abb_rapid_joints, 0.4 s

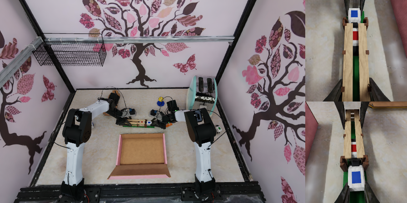R joints 15 124 72 -11 -51 -57, 406 -71 23, 10 82 -56, 99 -11 2, 23. L joints -15 131 97 -48 40 76, 415 76 28, -5 -64 -76, -100 7 0, 39. Camera -143 -54 879, 65 -2 -76, -3 -100 0
T_ROB_R: MoveAbsJ [14.6,123.6,71.5,-10.8,-50.9,-57.2], vmax, fine, tool0;
T_ROB_R: g_MoveTo 23.3;
T_ROB_L: MoveAbsJ [-14.9,130.9,97.4,-47.7,39.7,75.7], vmax, fine, tool0;
T_ROB_L: g_MoveTo 38.8;

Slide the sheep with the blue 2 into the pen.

T_ROB_R: MoveAbsJ [17.1,124.2,72.5,-8.7,-50.5,-55.0], vmax, fine, tool0;
T_ROB_R: g_MoveTo 10.5;
T_ROB_L: MoveAbsJ [-16.0,131.0,97.4,-48.1,42.4,75.8], vmax, fine, tool0;
T_ROB_L: g_MoveTo 20.0;
